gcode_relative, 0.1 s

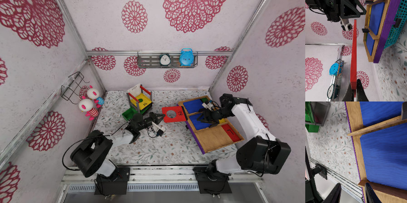R 276 -259 196, 13 58 -80, 3 -81 -58, 40. L 301 -12 218, 43 -90 -2, -2 1 -100, 6. Camera -61 61 800, 64 0 -77, -1 -100 0

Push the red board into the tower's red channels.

T1 G91 G1 X-3.8 Y6.8 Z0.6 A2.6 B0.3 C-0.1 S40.0
T2 G91 G1 X-4.3 Y13.8 Z-1.6 A0.0 B0.3 C-1.3 S0.0
